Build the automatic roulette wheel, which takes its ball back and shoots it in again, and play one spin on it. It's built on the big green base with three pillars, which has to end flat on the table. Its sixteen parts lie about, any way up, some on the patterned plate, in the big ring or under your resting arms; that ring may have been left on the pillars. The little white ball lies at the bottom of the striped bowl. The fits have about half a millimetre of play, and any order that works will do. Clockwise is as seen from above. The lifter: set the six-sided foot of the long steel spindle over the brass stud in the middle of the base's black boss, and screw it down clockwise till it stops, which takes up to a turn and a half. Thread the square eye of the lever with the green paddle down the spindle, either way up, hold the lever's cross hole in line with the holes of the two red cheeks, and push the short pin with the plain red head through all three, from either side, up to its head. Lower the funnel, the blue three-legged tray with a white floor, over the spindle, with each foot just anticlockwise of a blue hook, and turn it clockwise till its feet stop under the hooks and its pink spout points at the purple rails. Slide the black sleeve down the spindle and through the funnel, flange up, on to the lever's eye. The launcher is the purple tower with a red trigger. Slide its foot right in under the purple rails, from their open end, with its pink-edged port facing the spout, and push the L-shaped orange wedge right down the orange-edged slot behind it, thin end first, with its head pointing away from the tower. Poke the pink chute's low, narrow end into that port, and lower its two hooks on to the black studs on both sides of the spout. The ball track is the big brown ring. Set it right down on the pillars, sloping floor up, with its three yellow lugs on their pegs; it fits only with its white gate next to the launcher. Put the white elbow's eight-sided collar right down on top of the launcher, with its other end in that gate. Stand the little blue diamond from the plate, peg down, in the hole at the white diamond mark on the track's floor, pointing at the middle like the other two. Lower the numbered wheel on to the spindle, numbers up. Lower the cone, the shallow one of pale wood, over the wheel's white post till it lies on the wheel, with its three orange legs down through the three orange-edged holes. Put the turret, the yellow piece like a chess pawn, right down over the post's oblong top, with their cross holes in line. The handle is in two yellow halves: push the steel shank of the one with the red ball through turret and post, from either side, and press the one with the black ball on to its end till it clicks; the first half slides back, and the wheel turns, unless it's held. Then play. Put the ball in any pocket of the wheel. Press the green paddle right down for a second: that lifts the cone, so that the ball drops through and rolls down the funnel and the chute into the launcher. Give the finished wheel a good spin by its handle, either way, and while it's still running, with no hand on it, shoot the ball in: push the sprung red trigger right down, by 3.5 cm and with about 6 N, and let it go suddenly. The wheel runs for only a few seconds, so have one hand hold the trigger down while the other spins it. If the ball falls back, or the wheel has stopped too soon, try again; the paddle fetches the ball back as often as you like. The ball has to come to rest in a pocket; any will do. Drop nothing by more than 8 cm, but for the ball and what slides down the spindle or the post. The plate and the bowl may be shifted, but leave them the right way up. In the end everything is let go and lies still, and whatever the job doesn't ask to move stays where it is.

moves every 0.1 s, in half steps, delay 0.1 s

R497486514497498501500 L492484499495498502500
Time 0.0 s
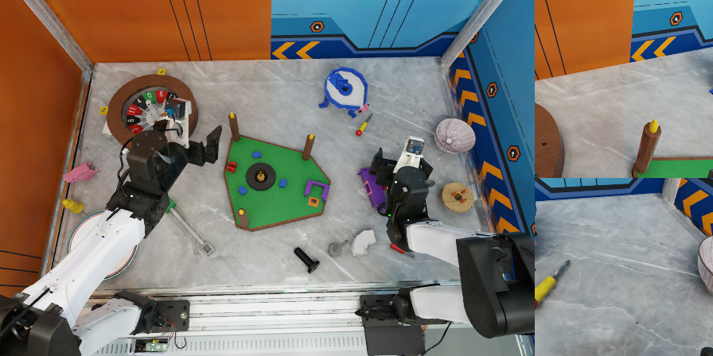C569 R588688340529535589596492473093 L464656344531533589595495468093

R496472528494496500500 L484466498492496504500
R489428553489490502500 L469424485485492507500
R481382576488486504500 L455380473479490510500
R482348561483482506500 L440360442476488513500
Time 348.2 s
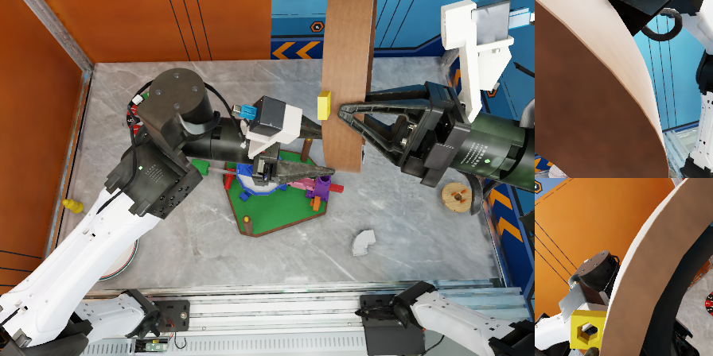C569 R518568296406504534531552579018 L523591293599499485486518403042

hold
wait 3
L501502503502498501515
L501502503502500501515
L499502502502500501514
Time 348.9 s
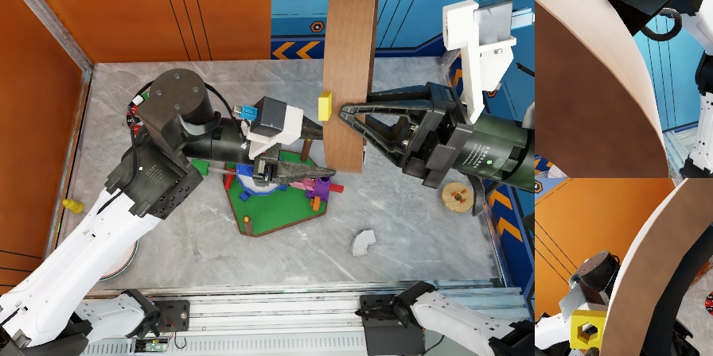C569 R519568295406505534531553579018 L523591293599499485486519403049

hold
R500492500508500503490 L500506500
R501492498508500503490 L500506500495500502500
R501492498508500503490 L500506500
R501492498508500503490 L500506500
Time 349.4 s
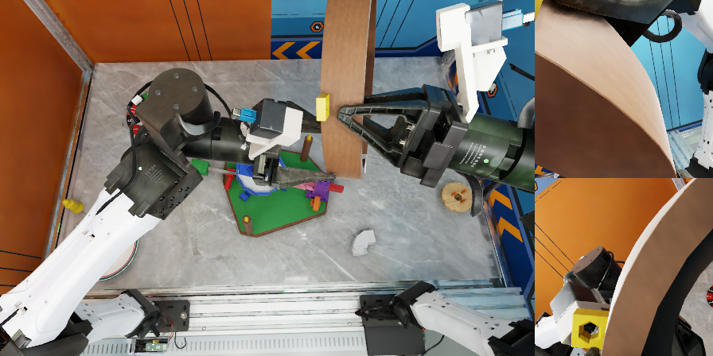C569 R518569296406506534531555577018 L523590293599498486486521403056

R501494498506500502490 L500504500
R501496498 L500504500
L500504500
L500504500
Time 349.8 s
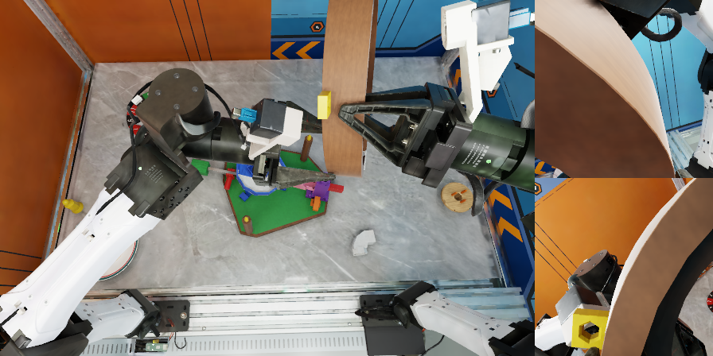C569 R518568295406504534531554578018 L523590293599499486486521403056

hold
hold
hold
L487500502
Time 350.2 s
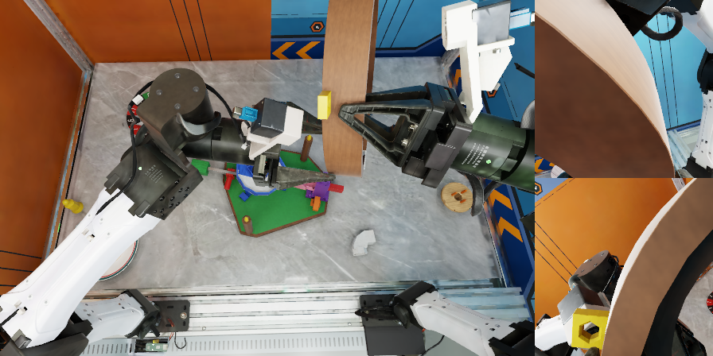C569 R518568295406504534531554579018 L523591293599499486486519403056

L473498505
L459498506
L454500504
L458506499
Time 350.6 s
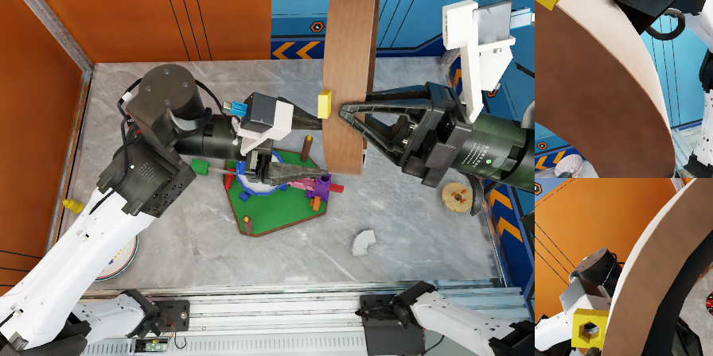C569 R519568296406504534531553579018 L520590295599499487488520403056

L467510498
L475514499
L478514501
L481514499
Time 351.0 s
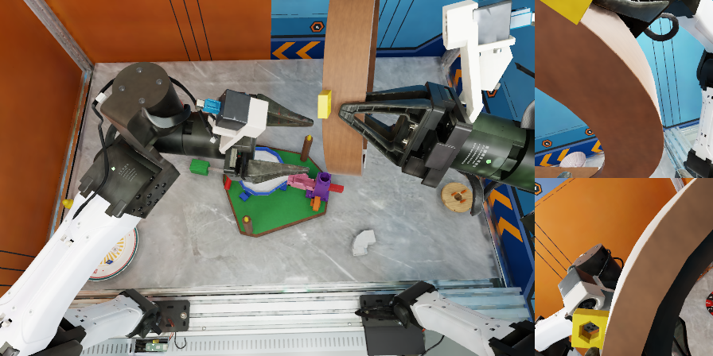C569 R518568296406504534531553579018 L514589295599498488488520403056

L479512499
L479510499
L483510500
L488510498
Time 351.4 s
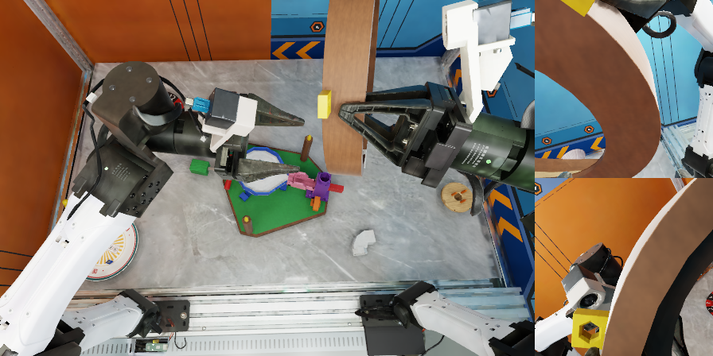C569 R518568296406504534531553579018 L512589296599499487488520403056

L494510498
L496510499
L496510501
L496510501
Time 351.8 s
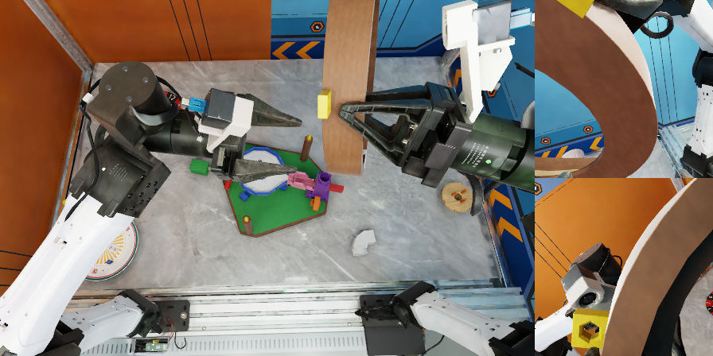C569 R518568296406504534531553579018 L511590295599499487487519403056

L497508501
hold
hold
hold
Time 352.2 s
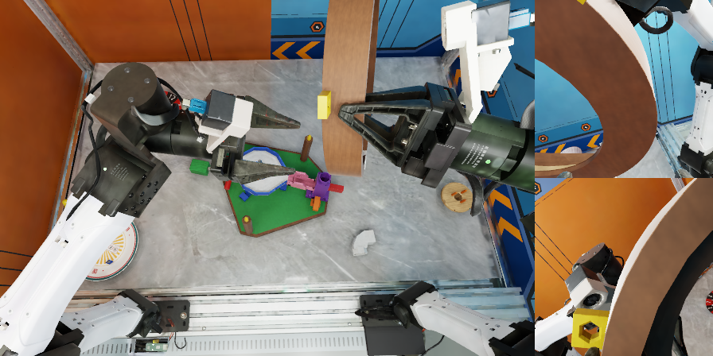C569 R518568296406504534531554579018 L511591295599499486486518403056

hold
hold
R495508507499500496490 L484508509499492504500
R489518513498502493490 L470516519497486508500
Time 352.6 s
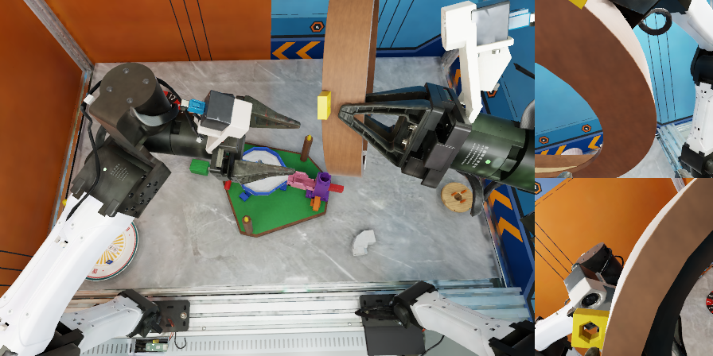C569 R518569295406505534531554578018 L510591295599499486487519403056

R475540527497502484490 L431534530495472513500
R464558540499502478490 L404552535492460521500
R457574553500504472490 L382578538489452526500
R457584554499506468490 L376592538485450529500
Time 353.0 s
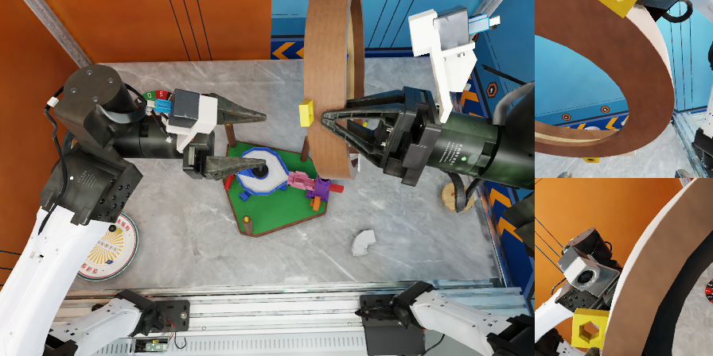C569 R514574297406512531532554578018 L498594300600504502502518402056

R459588549502504465490 L378616536480452531500
R461590543503502463490 L381630540476454532500
R464590536506500462490 L383642530472456530500
R466588530508498460490 L381642516473458528500
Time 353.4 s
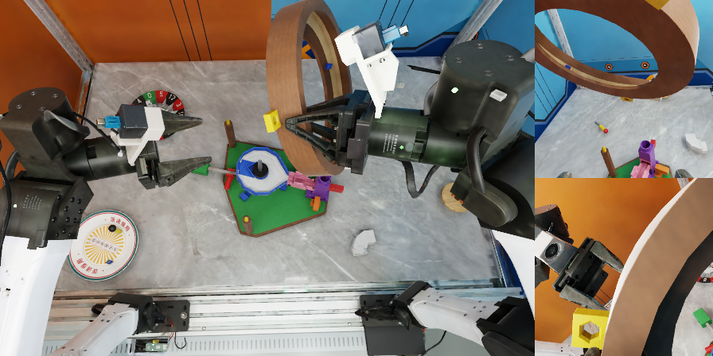C569 R506589304409529529540550577018 L476607307594517530528514405056

R468584524508496460490 L381638493471460526500
R471584521510494461490 L384632475471464521500
R475584516511492459490 L395626455470466517500
R476588513511490459490 L406624442467468514500
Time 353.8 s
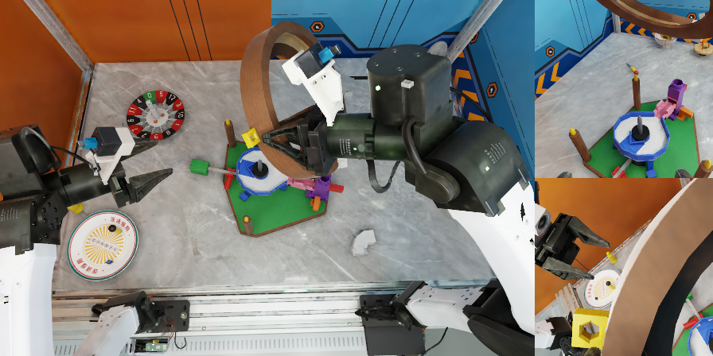C569 R499604306415546525545541579018 L454627308580532551552507415056

R478588507509488457490 L436598441471478509500
R481590506509488457490 L460572445475486504500
R485590501509486457490 L487544461483498500500
R488590498509484457490 L501526473487502500500
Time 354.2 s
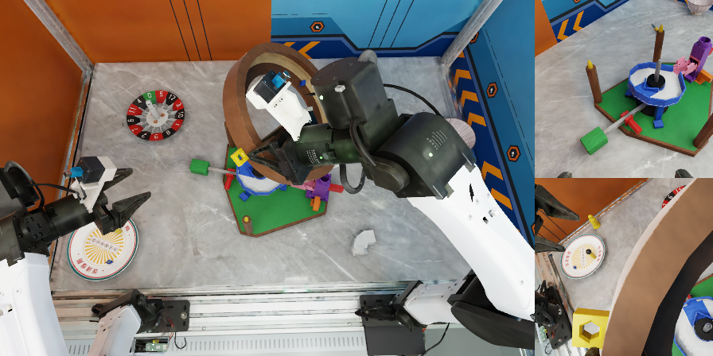C569 R494619306424562519546530583018 L441640302568542560565502424056

R491590495510480455490 L509516482490506498500
R494590494510478455490 L509512486491504497500
R500590489510476455490 L509510488491504497500
R504588484508476454490 L508510490489504494500
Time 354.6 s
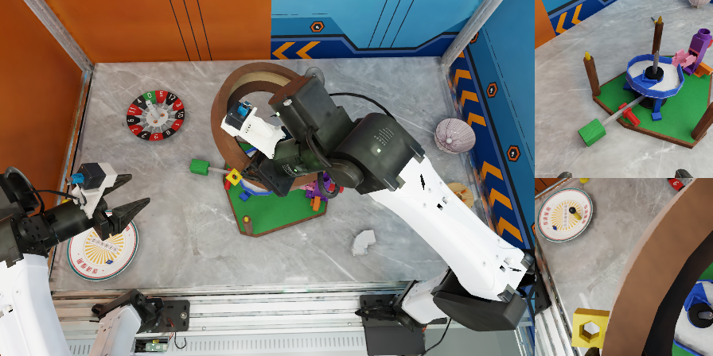C569 R490633304436576513541519589018 L441642300568543559565502424056

R509586482509474452490 L507508492491502495500
R511588481507472451490 L504506495493502495500
R516588478508470450490 L503502497
R521584478508470450490
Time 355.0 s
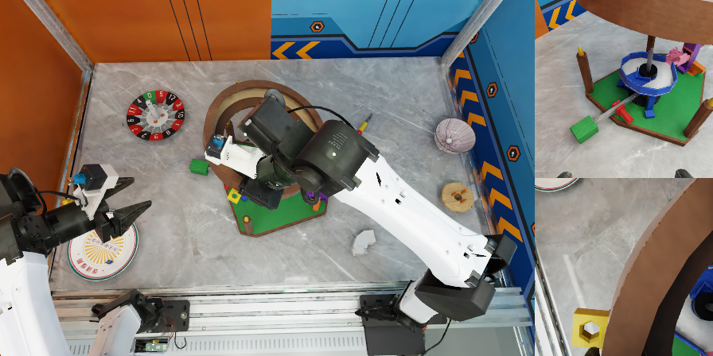C569 R489646300452587507530509595018 L442643299569544557564498423056

R522578480506474455490
R524572486506478462490
R527564495504486472490
R529564498502492477490
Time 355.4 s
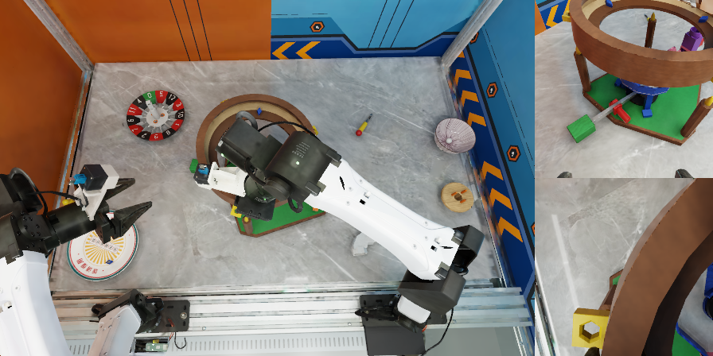C569 R488656296465594504517502599018 L442643299570545556564497423056

R526558499501498481490
R521540501501500485490
R516520504503500491490
R516512504503500492490
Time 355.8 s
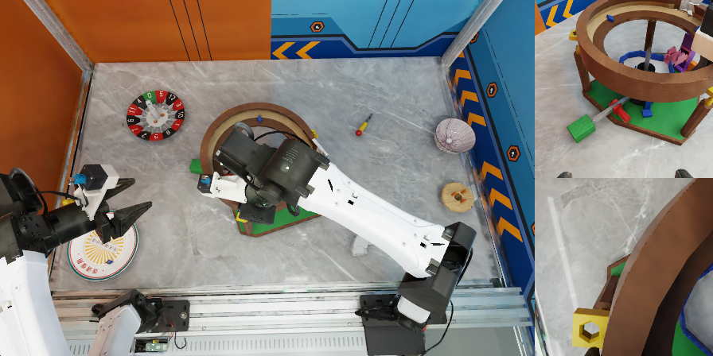C569 R490663296471596503514501599018 L442643299570545556564497423056

R519512501501500492490
R520512499500502489490
R520510497500502489490
R522510497500502489490
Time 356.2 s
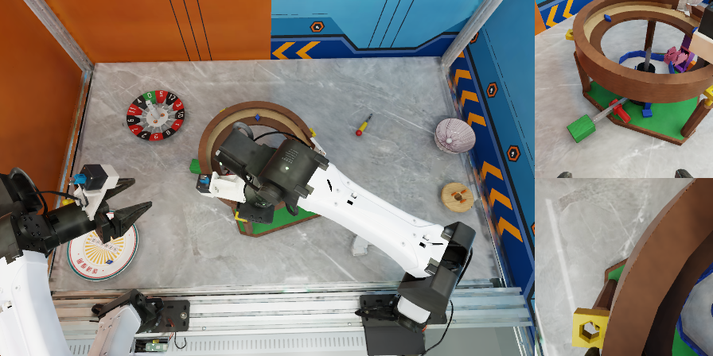C569 R489663296470595504514500599018 L442643299570545556564497423056

R520510497499502491490
R518510496499502491490
R515504495498500493490
R510498497
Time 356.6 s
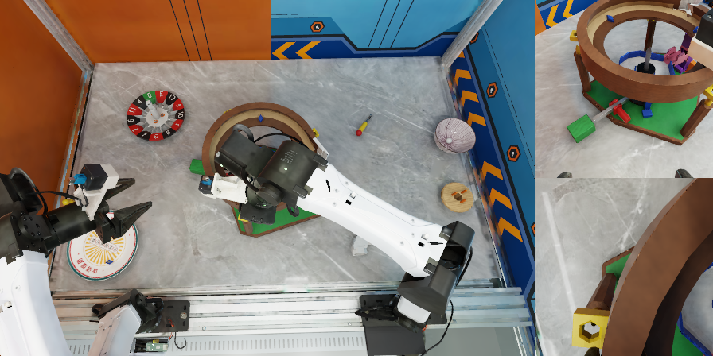C569 R491665296473596504514500599018 L442643299570545556564497423056

R503496497
R500496500
R497496501
R497494501
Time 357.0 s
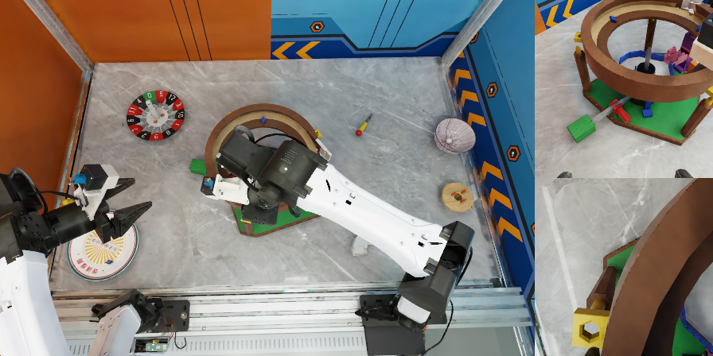C569 R492665296475597503514500599018 L442643299570544556564497423056

R497494501
R497494503
R497496501
R497494501
R497494501
R497496501
R497496501
R497496501
R497496501
R497496501
R497496501
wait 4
R497504501497496501490
R495506502497492503490
R496506501497492503490
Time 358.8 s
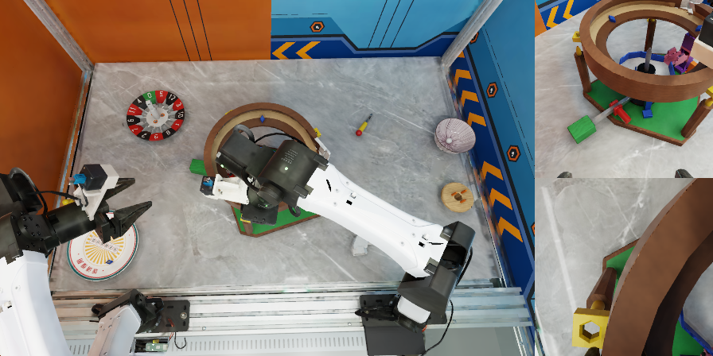C569 R492664296475597503513500599018 L442643299570544556564497423056

R494506500497494503490
R496508501
R495508502
R497508503
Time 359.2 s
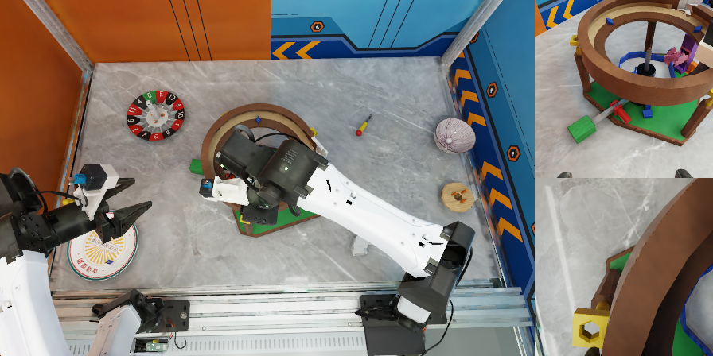C569 R491664295474596502510501600018 L442643299570544556564497423056

R497508503
R497508501
R499508502
R500508500
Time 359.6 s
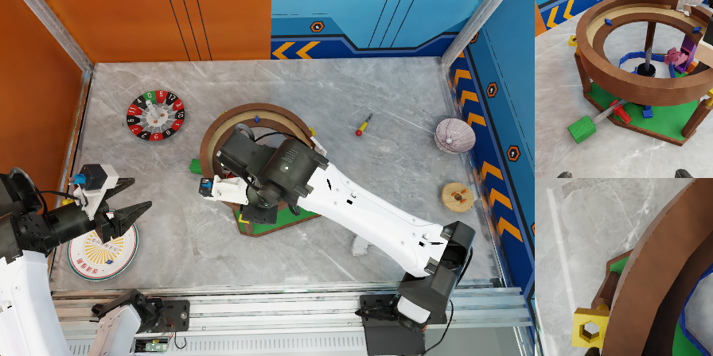C569 R491664295472596502510501600018 L442643299570544556564497423056

R502508501
R502508501
R503510499
R503510499
R501510498
R501508498
R501508498
R503508499
R503508499
R501506498
hold
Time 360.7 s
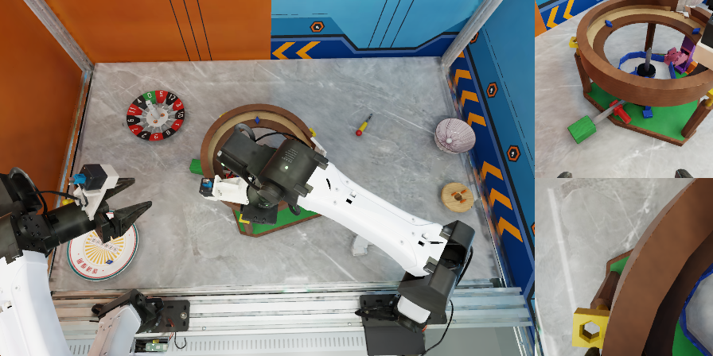C569 R491665295473596501510501600018 L442643299570544556564497423056

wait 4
R499500502
R501502503
R501502503
hold
R501502503
R501506503
R501510503
R501512503
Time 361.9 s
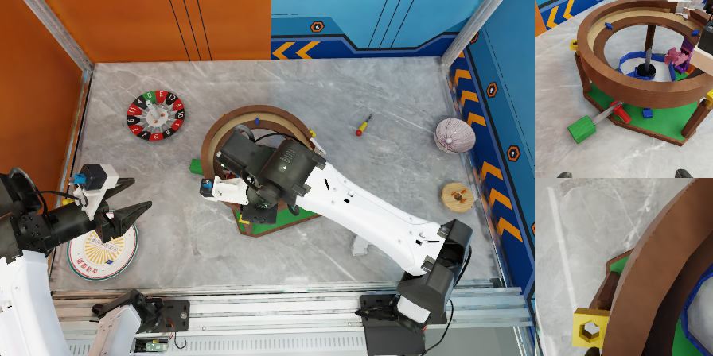C569 R491666295473596501510502600018 L442643299570544556564497423056

R501508503
R499504502
hold
R500496500
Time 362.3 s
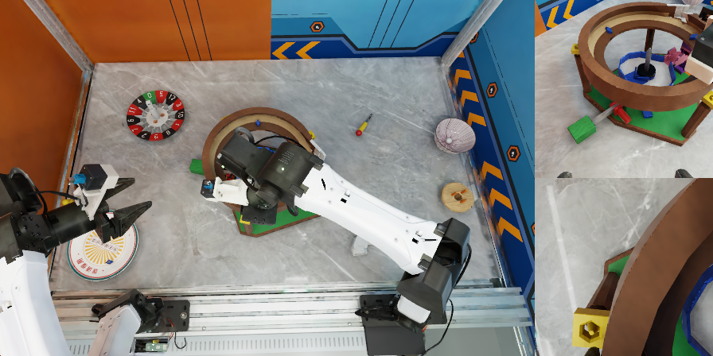C569 R491669296474597501510502599018 L442643299570544556564497423056

R501496498
R501494498
R501494498
R501492498
R501492498
R499492497
R501492498
R500492500
R500492500
R501492498
R501492498
R500492500
R501492498
R500492500
R500492500
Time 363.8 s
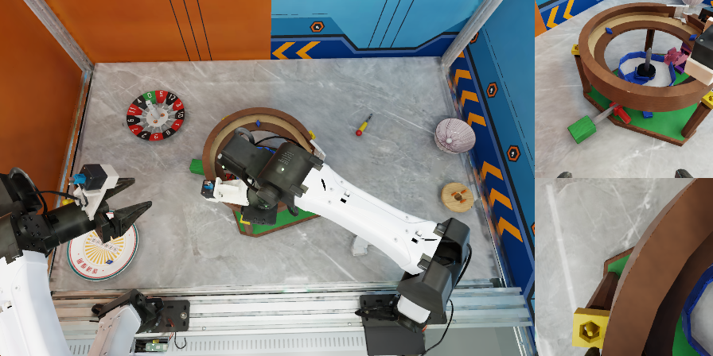C569 R491669296474596501510502599018 L442643299570544556564497423056

R500496500
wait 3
R500504500
R500506500
R500512500
R499518502
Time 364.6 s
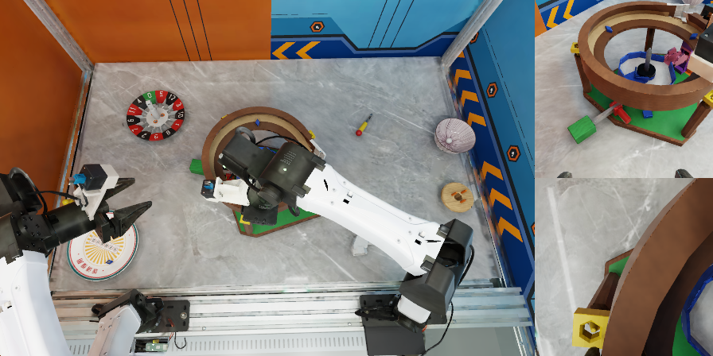C569 R491668296473596501510502600018 L442643299570544556564497423056

R499518502
R500516500
R498514499
R498510499
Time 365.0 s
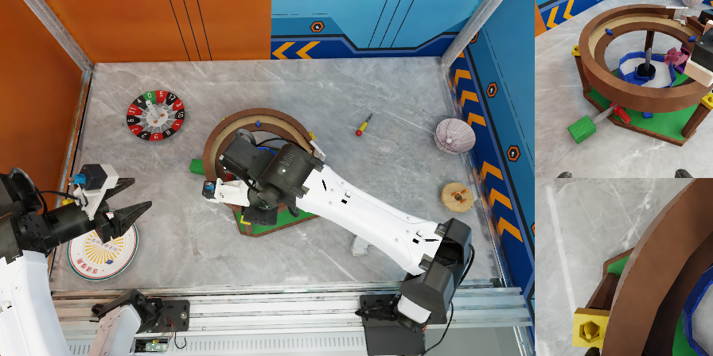C569 R491670296473596501510502599018 L442643299570544556564497423056

R500506500
R500504500
hold
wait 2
R500502500500502500514
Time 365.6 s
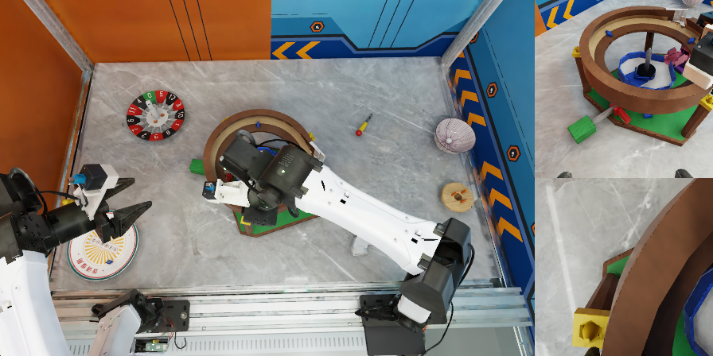C569 R491671296473596501510502599018 L442643299570544556564497423056

R500502500500502500512
R500502500501502498510
R503506497
R505510498498502495500
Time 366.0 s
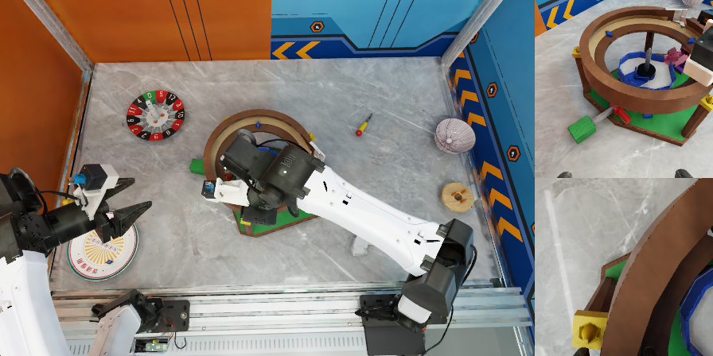C569 R491670296471596502510501600029 L442643299570544556564497423056

R505510498498502495500
R505510498498502495500
R505510498
R505508498
R504508499
R503508499
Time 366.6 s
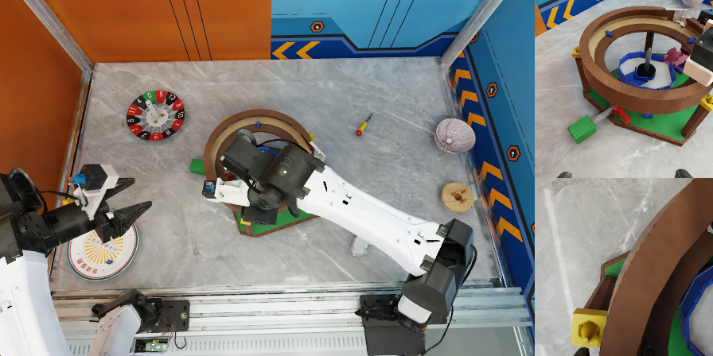C569 R491670296472596502510501599029 L442643299570544556564497423056

R500506500
R500506500
R499506502
R497506501
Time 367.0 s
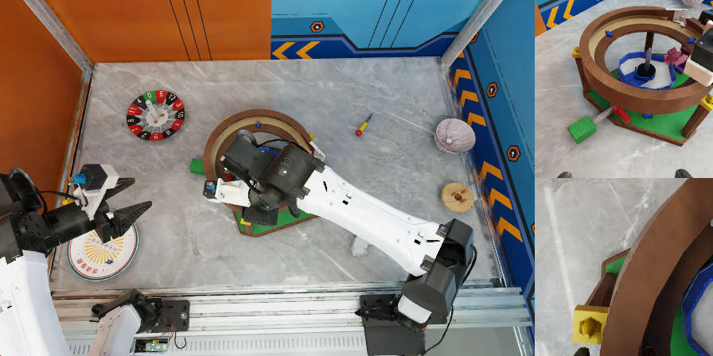C569 R492670296473596502511501599029 L442643299570544556564497423056

R497506501
R497504501
hold
hold
hold
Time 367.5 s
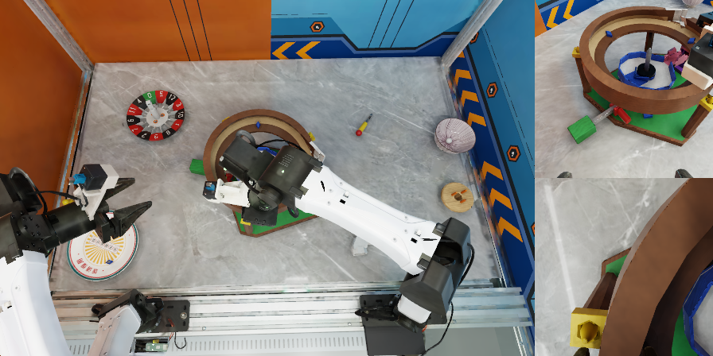C569 R491671296474597501511502599029 L442643299570544556564497423056

R502488501
R504480501
R525460503501498498500
R538440506503496499500
R581432511502490494500
R617428511503484491500
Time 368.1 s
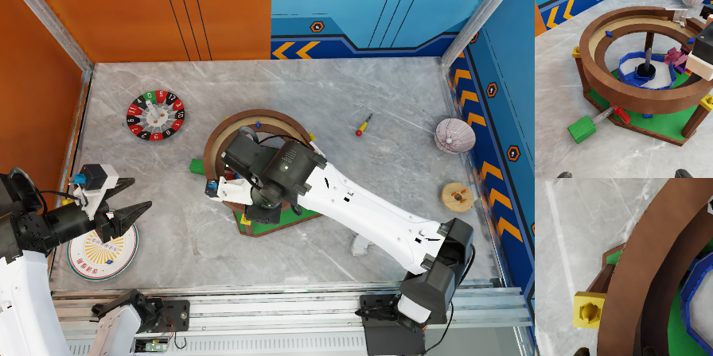C569 R494668297476597500511502599029 L442643299570544556564497423056

R652428502504478489500
R677430499505474485500
R681464487502470484500
R673498476494464481500
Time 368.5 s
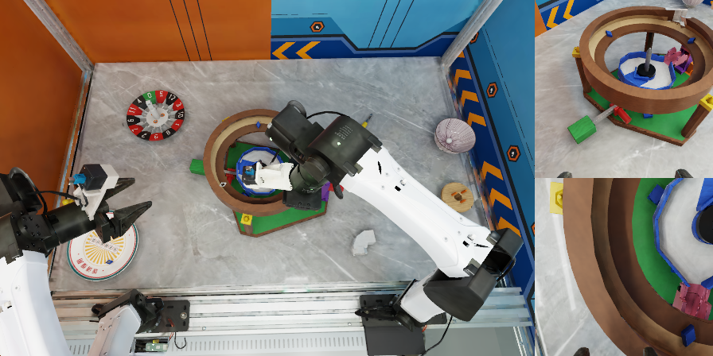C569 R516659301480598500506501600029 L442643299570544556564497423056

R659542477490462481500
R649564482488460485500
R639580476488460491500
R630582471491458497500
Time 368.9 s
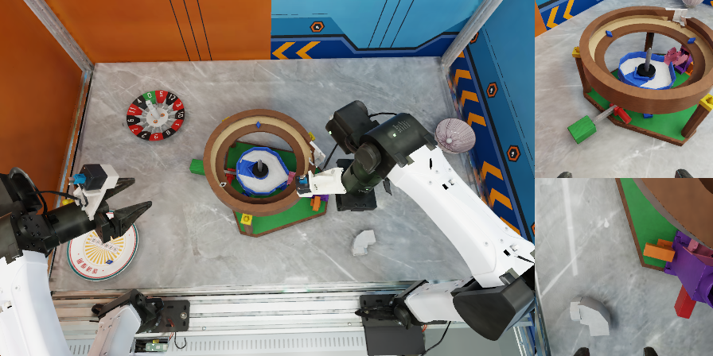C569 R542666299490599491496509600029 L442643299570544556564497423056

R616578462492460504500
R604574453494460506500
R577556458497464508500
R555542465498468506500
